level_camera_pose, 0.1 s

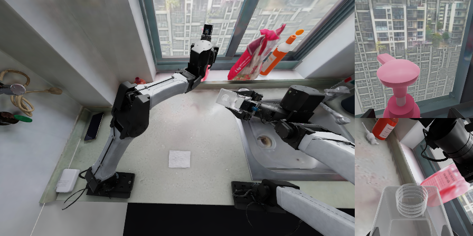R 211 377 268, -71 29 64, 33 -66 67, 62. L 123 310 537, 26 -2 96, 96 1 -26, 71. Camera 519, -3 89 45, 100 3 0
R553594317429529564533434567062 L531578384526498596596501474071

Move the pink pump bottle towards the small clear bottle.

R553594317429529564533434567052 L530580388527502596596501473070
